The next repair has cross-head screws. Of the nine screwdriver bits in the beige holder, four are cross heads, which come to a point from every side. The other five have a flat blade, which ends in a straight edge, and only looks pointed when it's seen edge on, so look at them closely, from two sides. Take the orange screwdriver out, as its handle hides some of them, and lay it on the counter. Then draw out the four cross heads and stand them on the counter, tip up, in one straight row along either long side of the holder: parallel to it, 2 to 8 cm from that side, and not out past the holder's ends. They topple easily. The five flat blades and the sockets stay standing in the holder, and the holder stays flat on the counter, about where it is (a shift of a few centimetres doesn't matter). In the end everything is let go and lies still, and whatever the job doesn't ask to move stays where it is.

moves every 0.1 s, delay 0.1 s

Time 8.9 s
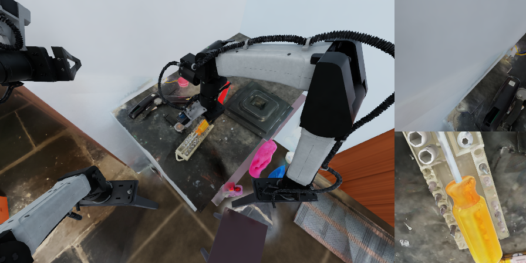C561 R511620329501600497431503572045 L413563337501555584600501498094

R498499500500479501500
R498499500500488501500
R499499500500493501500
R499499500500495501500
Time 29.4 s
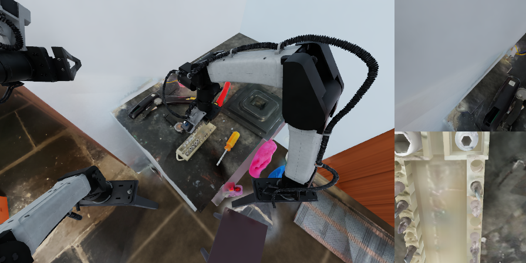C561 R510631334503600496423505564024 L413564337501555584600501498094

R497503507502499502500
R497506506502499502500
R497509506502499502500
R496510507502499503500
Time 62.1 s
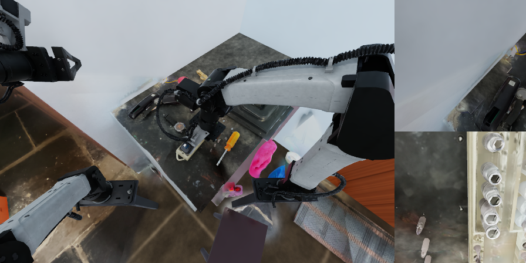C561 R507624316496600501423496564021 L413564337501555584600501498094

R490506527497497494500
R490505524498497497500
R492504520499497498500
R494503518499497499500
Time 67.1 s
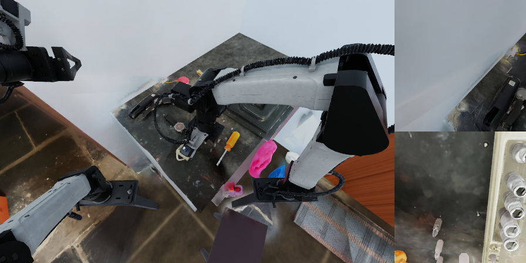C561 R511626309505600495420507560003 L413564337501555584600501498094

R501494485503502505500
R499493488503502505500
R499493490503502505500
R498493491503502505500
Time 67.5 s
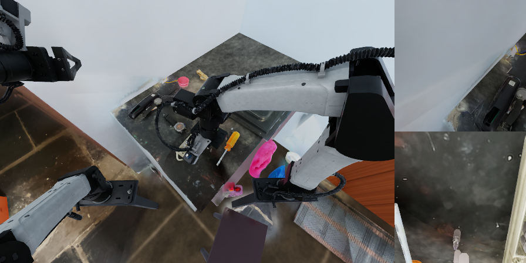C561 R512627305506600496420507560003 L413564337501555584600501498094

R498493491502502505500
R499493491502502505500
R497493493502502505500
R497492495503502505500
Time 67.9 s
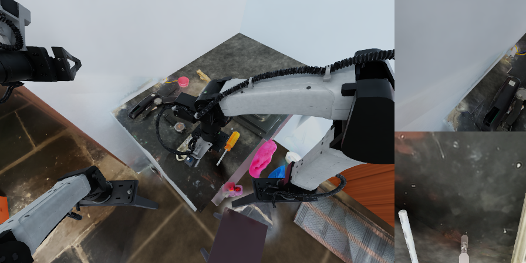C561 R513627302505600496420507560003 L413564337501555584600501498094

R496492497503502505500
R496492498502502504500
R496492498502502504500
R496492498502502504500
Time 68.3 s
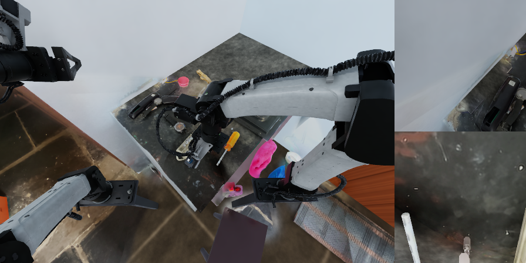C561 R513627302505600496421506561003 L413564337501555584600501498094

R497493498502501504500
R498495499501501503500
hold
hold
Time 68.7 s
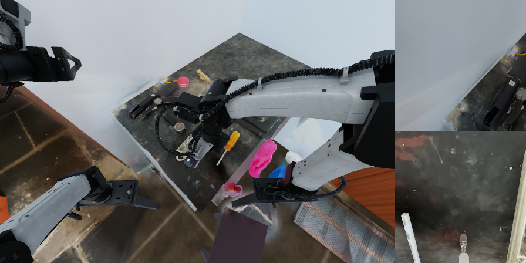C561 R512625302501600498421502562003 L413564337501555584600501498094

hold
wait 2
R500511500
R500519500
R500524500
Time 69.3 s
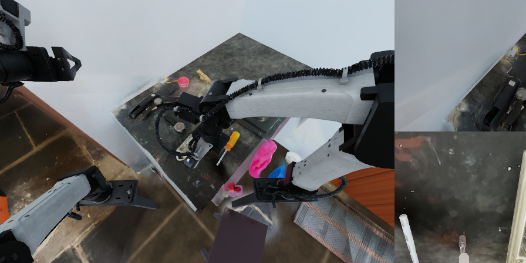C561 R513627302501600498421502562003 L413564337501555584600501498094

R498520501
R497519502
R497518501
R498518501
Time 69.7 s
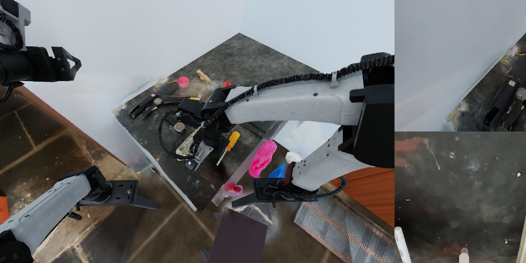C561 R513631302500600499421501562003 L413564337501555584600501498094

R499517501
R499517501
R500517500
R500516500
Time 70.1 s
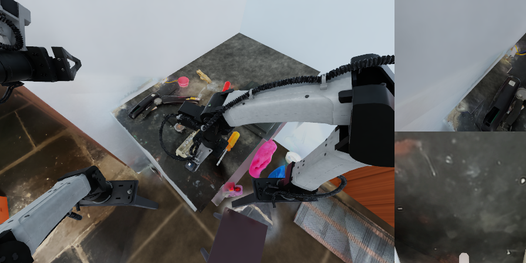C561 R513634302500600499421500562003 L413564337501555584600501498094

R500513500
R500510500
R500508500
R501508499
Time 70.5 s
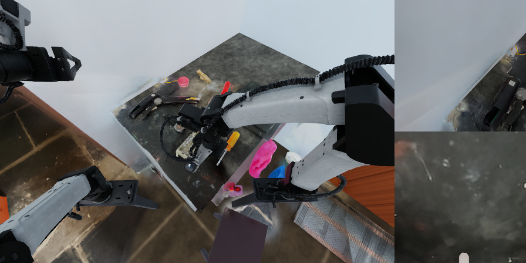C561 R512635302499600499421500562003 L413564337501555584600501498094

R501508499
R501506499
R501503500
hold
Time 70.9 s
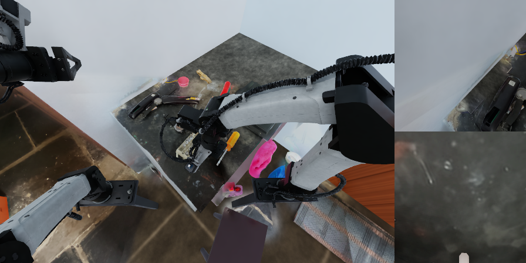C561 R513637302501600498421502562003 L413564337501555584600501498094

hold
hold
R500500500500500500520
R500500500500500500520
R500500500500500500512
